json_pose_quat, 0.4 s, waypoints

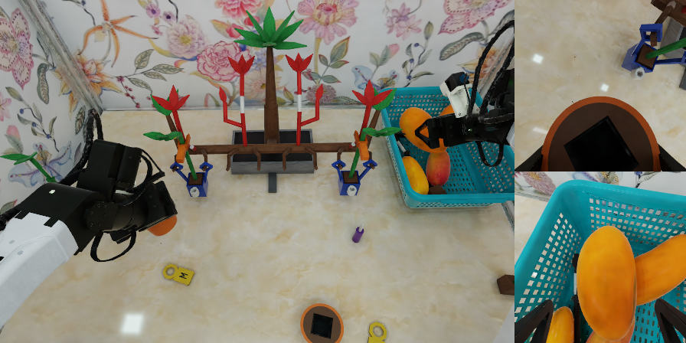R 557 -382 122, 67 22 -71, 30 -96 -2, 93. L 305 247 154, 48 -3 -88, 38 -89 24, 76. Camera -2 -1 710, 59 7 -80, 4 -100 -5
{"right": {"position": [0.557, -0.382, 0.122], "rotation": [0.065, -0.916, -0.135, -0.373], "gripper": 0.093}, "left": {"position": [0.305, 0.247, 0.154], "rotation": [0.070, 0.944, 0.220, 0.237], "gripper": 0.076}}

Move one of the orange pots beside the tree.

{"left": {"position": [0.458, 0.322, 0.167], "rotation": [0.102, 0.933, 0.096, 0.330], "gripper": 0.071}}
